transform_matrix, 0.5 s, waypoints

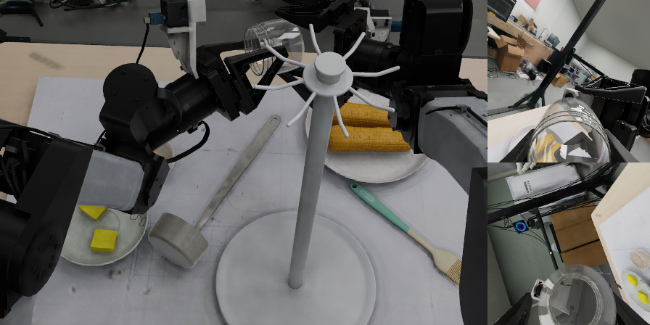R 487 -47 217, 46 87 -20, -34 -4 -94, 77. L 479 -23 210, 58 -80 17, -72 -40 57, 65. Camera -74 -21 818, 54 3 -84, 5 -100 0
right matrix: 0.822 -0.338 0.458 0.487 -0.500 -0.043 0.865 -0.047 -0.273 -0.940 -0.204 0.217; gripper: 0.077
left matrix: 0.386 -0.719 0.578 0.479 0.447 -0.402 -0.799 -0.023 0.807 0.567 0.166 0.210; gripper: 0.065

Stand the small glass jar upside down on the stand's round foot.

right matrix: 0.818 -0.351 0.455 0.489 -0.499 -0.042 0.865 -0.045 -0.284 -0.936 -0.210 0.211; gripper: 0.067
left matrix: 0.385 -0.717 0.581 0.480 0.449 -0.404 -0.797 -0.023 0.806 0.567 0.167 0.210; gripper: 0.063
